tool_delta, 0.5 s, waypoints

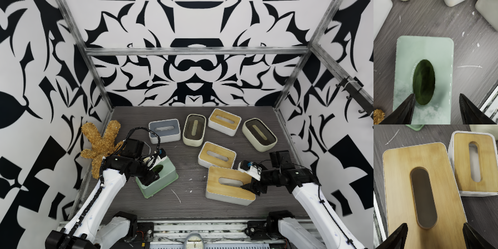R 263 751 301, -56 78 27, 39 -4 92, 75. L -144 746 329, 34 90 28, 61 2 -79, 64. Camera 886, 1 78 63, 100 -1 0

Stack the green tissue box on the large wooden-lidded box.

R501450506519493483499 L490513505496492503499
